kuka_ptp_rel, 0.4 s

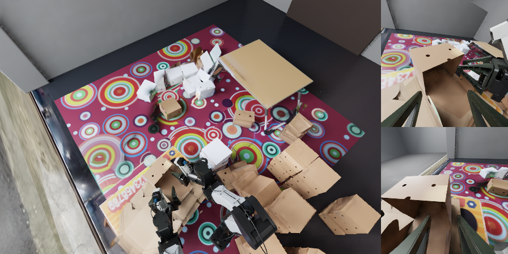R joints -12 76 21 31 -27 -6, 360 -144 314, 89 27 -36, 25 -96 -10, 49. L joints -22 76 18 40 16 -9, 318 -36 321, 74 -60 -29, -56 -80 24, 83. Camera 85 36 1260, 35 -37 -86, -72 -69 0

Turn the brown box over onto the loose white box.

R: PTP_REL {A1 0.82, A2 5.29, A3 1.25, A4 4.25, A5 0.79, A6 0.30}
R: GRIP(43.5)
L: PTP_REL {A1 1.39, A2 5.84, A3 1.35, A4 4.55, A5 1.06, A6 0.31}
L: GRIP(84.1)
